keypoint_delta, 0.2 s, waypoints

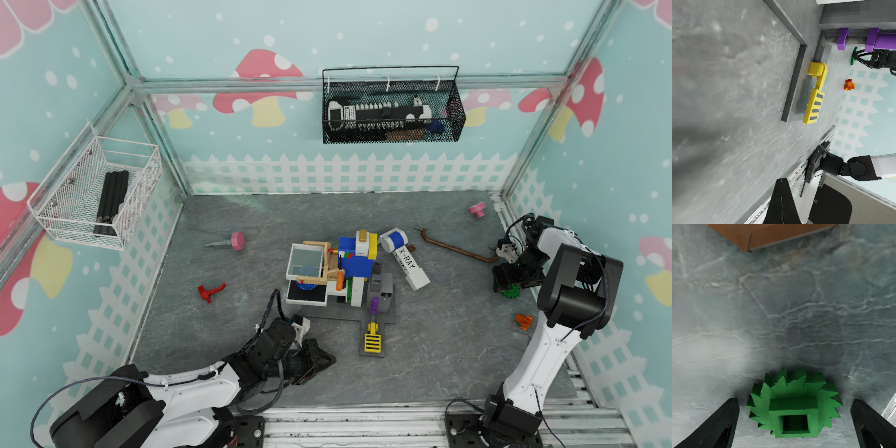R 508 876 486, 1 100 1, 99 -1 13, 82. L -9 838 266, 80 55 23, 52 -83 19, 0. Camera 892, 0 77 63, 100 0 0

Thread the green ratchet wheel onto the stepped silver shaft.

R500501500563499507440499492 L499501501501499497501499497
